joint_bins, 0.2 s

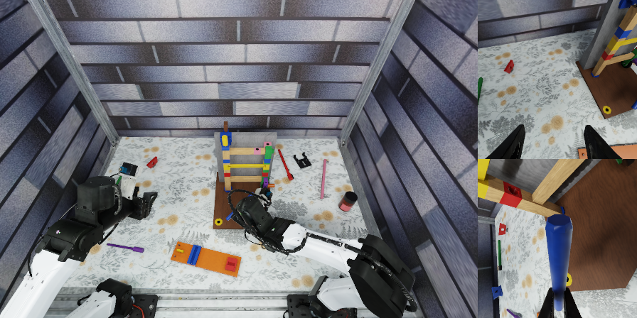R joints 49 77 39 -2 16 74, 277 -53 116, 68 38 -62, -24 -69 -69, 11. L joints -17 46 55 -43 1 1, 258 226 262, 79 -25 -57, -30 -95 0, 60. Camera -122 -53 875, 64 0 -77, 0 -100 0

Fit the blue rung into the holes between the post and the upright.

120 136 122 174 139 142 0 128 128 128 128 128 128 166
